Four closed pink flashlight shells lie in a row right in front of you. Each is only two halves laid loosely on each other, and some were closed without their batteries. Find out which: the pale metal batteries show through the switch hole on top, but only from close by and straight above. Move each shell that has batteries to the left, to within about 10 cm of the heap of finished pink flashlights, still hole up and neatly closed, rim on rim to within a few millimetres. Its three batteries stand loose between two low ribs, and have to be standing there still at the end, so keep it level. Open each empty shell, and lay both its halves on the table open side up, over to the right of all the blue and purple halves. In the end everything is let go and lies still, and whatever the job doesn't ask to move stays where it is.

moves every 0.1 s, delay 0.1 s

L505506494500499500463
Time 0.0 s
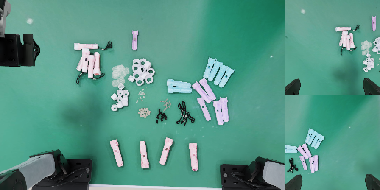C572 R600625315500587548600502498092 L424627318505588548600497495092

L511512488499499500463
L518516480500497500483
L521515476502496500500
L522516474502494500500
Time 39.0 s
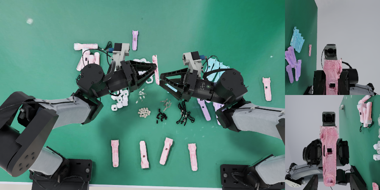C572 R513659314404504526503600495047 L511659320593499536499400502018

R493494508
R495492508
R496492508
R496491507
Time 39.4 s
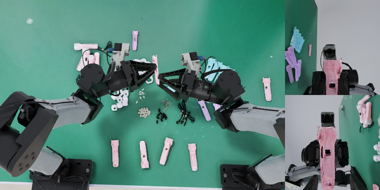C572 R512660314404504527503600495047 L511659320593499536499400502018

R496491507
R497491507
R498494505502500501463
R499498503500500500463
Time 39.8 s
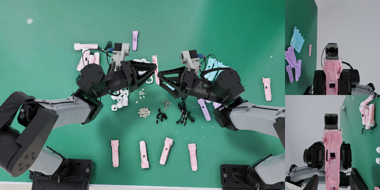C572 R511658315404502528502600497037 L511659320593499536499400502018

R499499502500500500483
R500499502500500500493
R500500501500500500493
R500500501500500500493
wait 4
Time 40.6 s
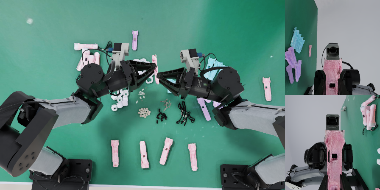C572 R511658315404502528501600497018 L511659321593499537499400502018

L500499500500500500538
L500499501500500500538
L500500501500500500523
L500500500
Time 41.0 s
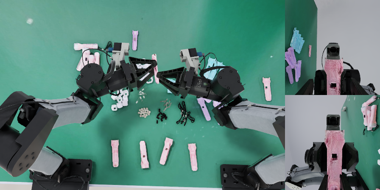C572 R511657316404502528501600498018 L511659321593499537499400501054

hold
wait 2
R511502500500500498490 L493503495500500502500
R521502500500500497490 L486505490500500503500
R534503500502500491490 L487510478502502511500
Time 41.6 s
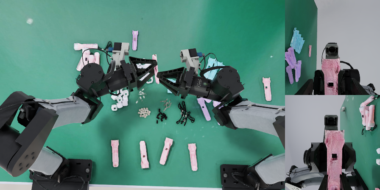C572 R513659317404505529503600494018 L510660321593501537500400502055

R540502496504499485490 L490512467504504518500
R543502493508498482490 L497510460508506521500
R541498493513496482490 L503508459512507522500
R539496497517495482490 L506512460513506523500
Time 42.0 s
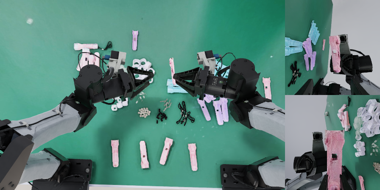C572 R526665317408526530521596483018 L508665311593520532519402506055

R537494501519494482490 L506513465513505523500
R537495503520494481490 L507511469514504523500
R537497504519494481490 L508508473514503522500
R538499505519494480490 L508504476514503522500
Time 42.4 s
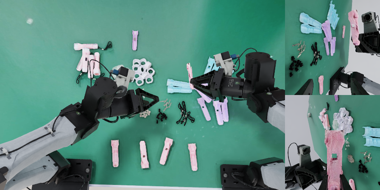C572 R540669315415545528542589483018 L510673296586545523546411499055

R540501508518495478490 L507505477513502522500
R541504508517495477490 L507505478513501522500
R542506509517496476490 L507506478513501522500
R543508509515496476490 L507507479512501522500
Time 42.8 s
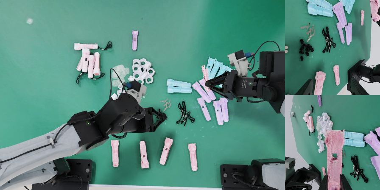C572 R553672314426561528561579489018 L512678284573565520568427488055

R545510508512497475490 L506512479511500523500
R546511508510497475490 L505514478510500523500
R546513506509497474490 L506513477509500523500
R547515505507498474490 L507512477509499522500
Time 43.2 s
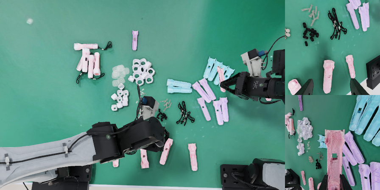C572 R566676315442574532577563495018 L514683273554581521583450476055

R547515504506498474490 L508512477509499521500
R548515504505499474490 L508513477508499521500
R548515504504499474490 L508514477508499520500
R547518502503499474490 L508514479508499517500
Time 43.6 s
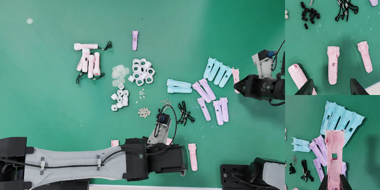C572 R581682316464586536592540497018 L516688261528593524593481468055

R547521502503499474490 L506513481507499515500
R543527499501500475490 L503511489506498512500
R537533493499500477490 L502509496505498508500
R526528490497500483490 L501506500505498504500
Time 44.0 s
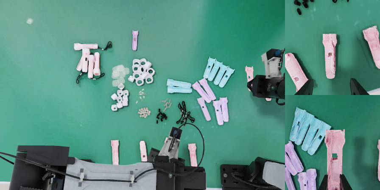C572 R593686319483590541598519498018 L518692256515595527594495466055

R520526490497500486490 L499503501504498502500
R516524492498501488490 L498501501503498502500
R513525491497501490490 L498500502503498501500
R508519490497501493490 L498500501503499501500
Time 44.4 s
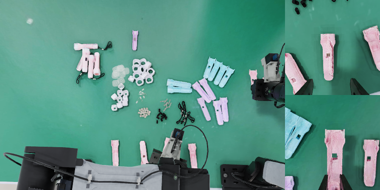C572 R598693319496591541600505498018 L519693256513595528594497466055

R505517491497500495490 L497501502503499502500
R503515493498500497490 L497501501503499501500
R501516493
R500516492
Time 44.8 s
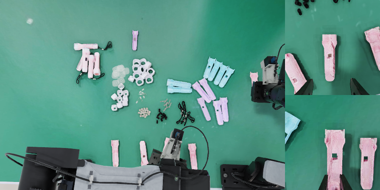C572 R600697318501591541600501497018 L519693256512594531594499467055

R500513492
R500513492
R500513493
R499513493
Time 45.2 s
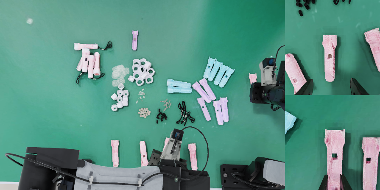C572 R600700318501591541600501497018 L519693256512594532595499468055

R499510492
R500508492
R500506493
R499506493
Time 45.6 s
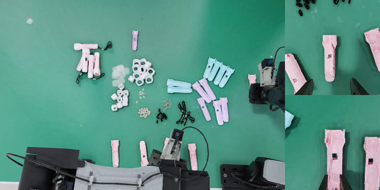C572 R600701318501592540600501497018 L519693256512594532595499468055

R499506493
R500506493
R500504495
R500502498
hold
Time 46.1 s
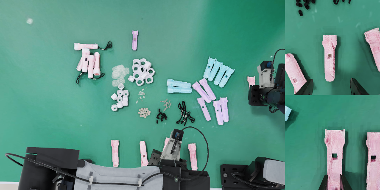C572 R600702316501592539600500497018 L519693256512594532595499468055

hold
hold
hold
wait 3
R500500500500500500539 L502505506
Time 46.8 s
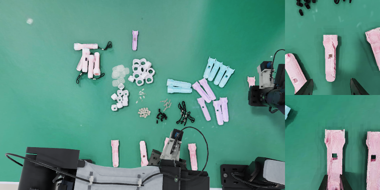C572 R600703316501592539600500497018 L518693256511594532595499468055

R500500500500500500539 L503509513
R500500500500500500523 L503514517
L504515519
L502517517
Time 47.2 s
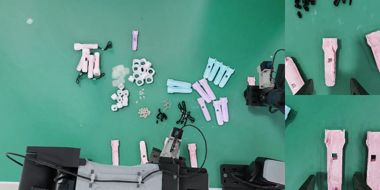C572 R600703316501592539600500497056 L519696259513594532595498468055

L501513512
L501513509
L502512508
L501514508
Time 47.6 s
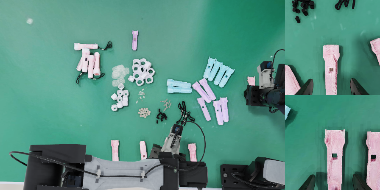C572 R600703316501592539600500497056 L519698261512594532594499467055

L500514508
L500514507
L500514506
L500511505
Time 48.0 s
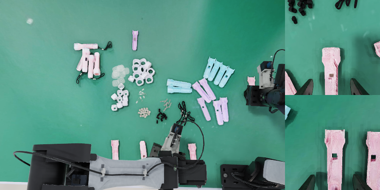C572 R600703316501592539600500497056 L519701262512594532594499467055

L500508505
L501506505
L501506505
L501506505
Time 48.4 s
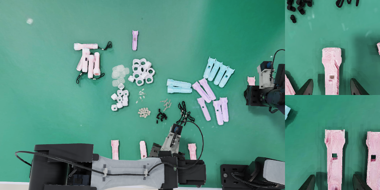C572 R600703316501592539600500497056 L519702262512594532594499467055

L501505504
L501503501
hold
hold
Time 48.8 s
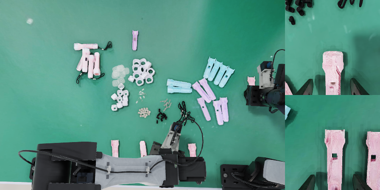C572 R600703316501592539600500497056 L519703263511594532594500467055

hold
hold
L501499500500500500460
L501499500500500500460
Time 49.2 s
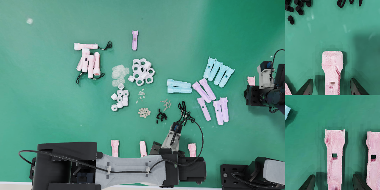C572 R600703316501592539600500497056 L519703263511594531594500467045

L501499500500500500476
L501499501500500500491
L501498501500500500492
L501498500500500500492
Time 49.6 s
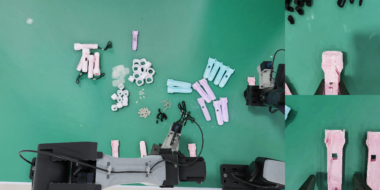C572 R600703316501592539600500497056 L519703263511594531594500467018

R500489500 L501489501
R499479500 L501479501
R493466500 L497468504
R489455506505499499500 L493460508500500496490
R479458505506499499500 L486459514500500494490
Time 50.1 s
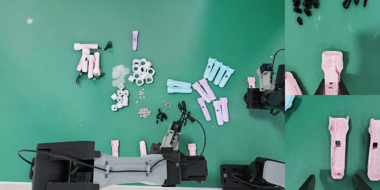C572 R598699312500594534600500498056 L517700264506595531594504467018

R472466500506500500500 L480464518500500493490
R467476494504501500500 L469477519500501497490
R466482491503503500500 L461488519
R466490488502504501500 L460493519
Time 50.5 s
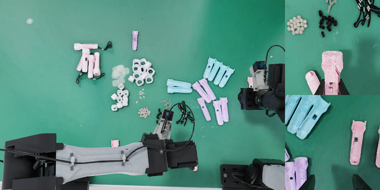C572 R588690310499593537600499505056 L510691270511594531595499469018

R466495485501505501500 L461494519
R467499481500506501500 L463495519
R467500480499506500500 L465495518501503498490
R468500481500507500500 L465496518501503498490
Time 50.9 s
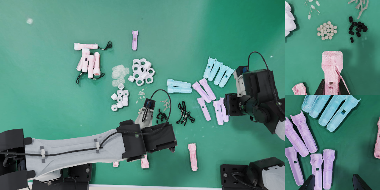C572 R574689305497593537600499509056 L497690278508595530595501470018

R468500482500507500500 L465496518500503498490
R469500482501507500500 L465497519500503499490
R469500482500507500500 L465498518500504499490
R469499483500508500500 L466499517501505499490
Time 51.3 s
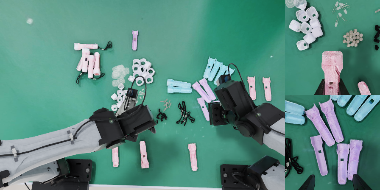C572 R561690297497593537599499511056 L485689285508595530596500472018

R467497486501508501500 L466499517501505499490
R463492490503508502500 L467499517500505499490
R460491491503507503500 L467499517500506499490
R460491490503507503500 L468499516500506499490
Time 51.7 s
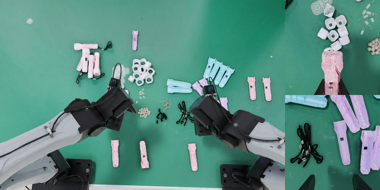C572 R548692289498594534599497512056 L471689294508595530597500474018

R460492489503506502500 L468499516501507499490
R460492489503506502500 L469499516501507498490
R459492489503506503500 L469500516501507498490
R458492489503506503500 L470500516501508499490
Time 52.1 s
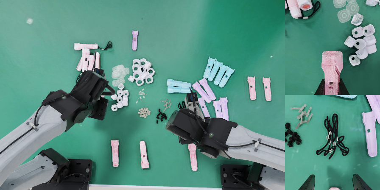C572 R537692284499594534599497512056 L460689301508595529597499475018

R458493488502505503500 L471500516501508499490
R458493488502505503500 L472500516501508499490
R458493487502504503500 L473500518500508499490
R457494486502504503500 L473498520501508498490
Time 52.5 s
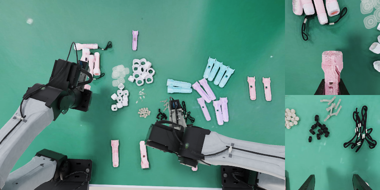C572 R524692278498594534599498512056 L447690306508596528597499476018

R457494486502503502500 L474494525503507498490
R457494486502503502500 L474492527504507498490
R457494486502503503500 L474492528504507498490
R456495485502503503500 L475493529504507498490
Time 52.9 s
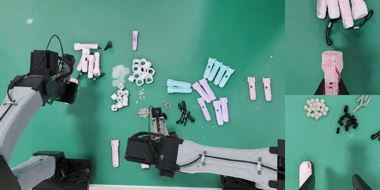C572 R510692272498594533599498513056 L436691313508596526597498475018

R457495485502502502500 L476493531504506498490
R457496485502502502500 L478493534504506498490
R457496484502502502500 L479492537504505498490
R457496484502502502500 L483492540505505498490
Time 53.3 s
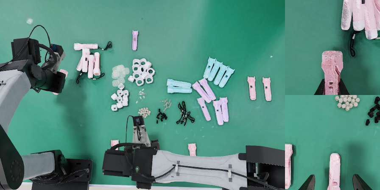C572 R496693265497594533599498515056 L425691323510596526596497473018

R457496484502502503500 L487492542504504499490
R462496487502502503500 L494493544504503499490
R467496489502502502500 L498493545504502499490
R475496492502502502500 L504496544503502498490
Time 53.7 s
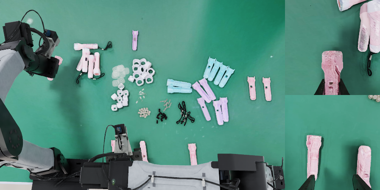C572 R485693260497594533599498515056 L420691335510596527596498471018

R479497494502502502500 L508497545502501498490
R487497497 L511503541
R491496500 L513507536
R495496501 L512506524
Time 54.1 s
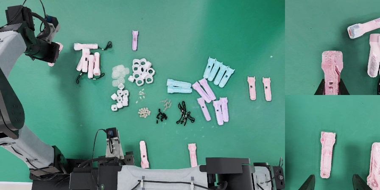C572 R480693258496594533599499515056 L419692348511596528596498470018

R495496501 L510508518
R495497501 L509508516503500499490
R495496501 L509509516503500499490
R496497501 L510505511
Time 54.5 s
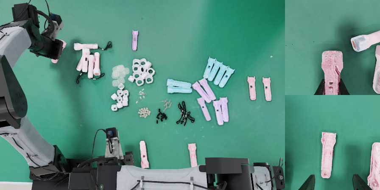C572 R479693258496594533599499514056 L420697353511596527596497471018

R498498500 L510504508
L509502508
L509505506
L509508503
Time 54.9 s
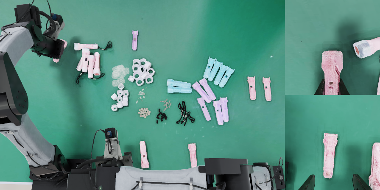C572 R479692258496594535599500514056 L420699355511595529596498471018

L509507502
L510508500
L510510499
L510509498
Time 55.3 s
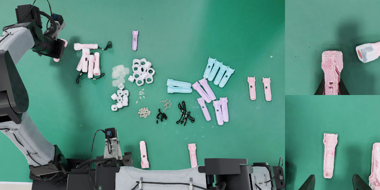C572 R479692258496594535599499513056 L420701356511595530596499471018

L510508496
L510507496
L510505497
L510505497
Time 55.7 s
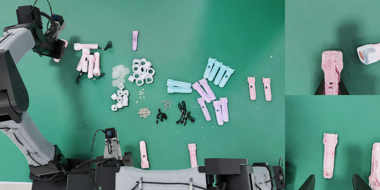C572 R479692258496594535599499513056 L420702356511595530596499471018

L509504497
L505502499
L503501499
hold
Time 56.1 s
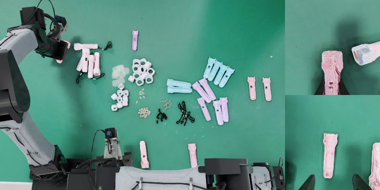C572 R479692258496594535599499513056 L422703355511595529596498471018

hold
hold
hold
hold
R497506505499501500500 L501499501500500500538
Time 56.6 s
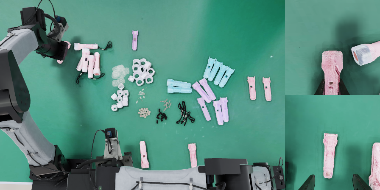C572 R479692258496594535599499513056 L422703355511595529596497471018

R495511510499502500500 L500499501500500500538
R495515513499503500500 L500499501500500500522
R495516514499503500500
R494513514499504501500
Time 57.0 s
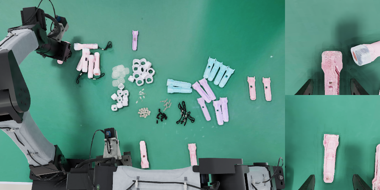C572 R478695259497594535599498513056 L422703355512595529596497471055

R495508511499503501500
R496507509
R496507508
R497509508499503501500
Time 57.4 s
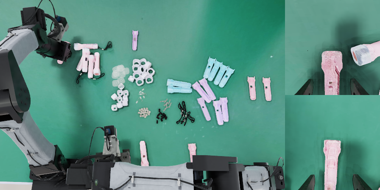C572 R477698261498594535599498511056 L422703355512595529596497471055

R499509508499503501500
R499509507499503501500
R500509507499503501500
R501508506499503500500
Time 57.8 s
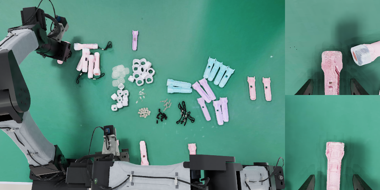C572 R476700262498594535599499511056 L422703355512595529596497471055

R502507506499503500500
R502505506499503500500
R502504506499503500500
R502504506499503501500
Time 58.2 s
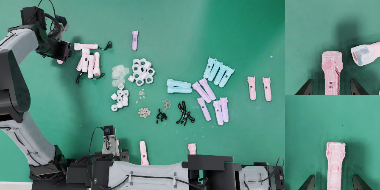C572 R476701262498594535599498510056 L422703356512595529596497471055

R502504506499503501500
R503504505
R505504502
R504503500
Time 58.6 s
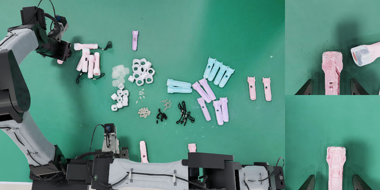C572 R476702263498594535600500508056 L422703356512595529596497471055

R502502499
hold
hold
hold
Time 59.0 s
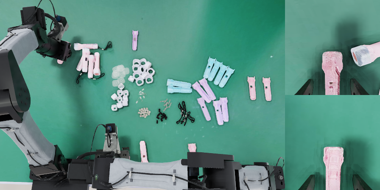C572 R476702263498594534600499508056 L422703356512595529596497471055

hold
hold
R500499501501500500460
R500499500501500500460
R500499501501500500476
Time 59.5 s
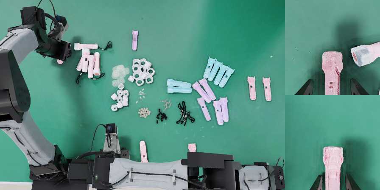C572 R476702263498594534600499508026 L422703356512595529596497471055

R500499501501500500492
R500499501501500500493
R500499500501500500493
R501489501 L500490499
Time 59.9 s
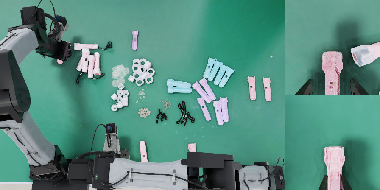C572 R476702263498594534600499507018 L422703356512595529596497471055

R501479501 L500480499
R508469503 L498469494501498500500
R510459506500500503490 L496459490504497500500
R519458509501501505490 L494459479506496501500
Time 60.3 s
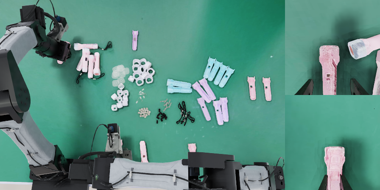C572 R480700263502594534600495507018 L423700353512596524596495471055

R529465512501501504490 L492464471507496501500
R536478512 L495481458503496501500
R537485513 L498493453501495500500
R537488513 L505497455501495500500
